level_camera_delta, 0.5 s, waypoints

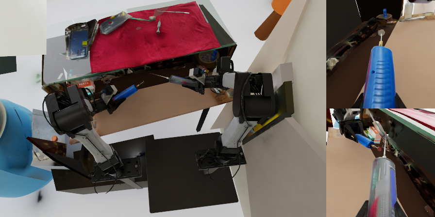R 85 718 516, -94 28 20, 13 -22 97, 31. L -223 780 479, 75 29 59, 58 15 -80, 37. Camera 889, -2 88 47, 100 2 0

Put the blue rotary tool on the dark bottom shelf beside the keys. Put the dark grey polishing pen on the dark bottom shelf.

R475541509494483504469 L500495505507504496463
